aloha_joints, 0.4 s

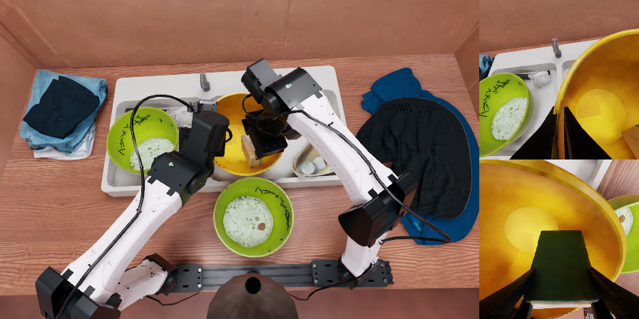R joints 34 110 115 -86 -14 104, 300 -5 240, -1 30 -96, -94 -34 -9, 55. L joints -33 75 63 -33 -28 -15, 346 119 265, 79 6 -61, -4 -99 -15, 6. Camera 3 19 887, 38 2 -93, -3 -100 -4
[-0.579, 1.305, 1.107, -0.574, -0.496, -0.254, 0.06, 0.598, 1.916, 1.999, -1.497, -0.253, 1.808, 0.60]

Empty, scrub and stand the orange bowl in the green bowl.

[-0.572, 1.307, 1.113, -0.573, -0.487, -0.274, 0.00, 0.624, 1.915, 1.936, -1.289, -0.454, 1.857, 0.16]
